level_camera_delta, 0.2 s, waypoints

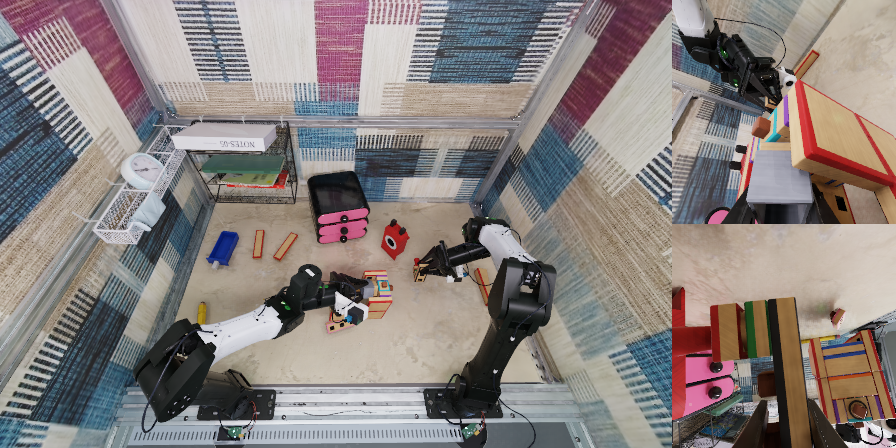R 276 777 452, -82 58 -3, -5 -11 -99, 27. L 79 724 353, 91 26 31, -7 85 -52, 31. Camera 911, 1 78 63, 100 -1 0

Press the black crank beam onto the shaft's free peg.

R505498496498499498473 L506503513474503496469
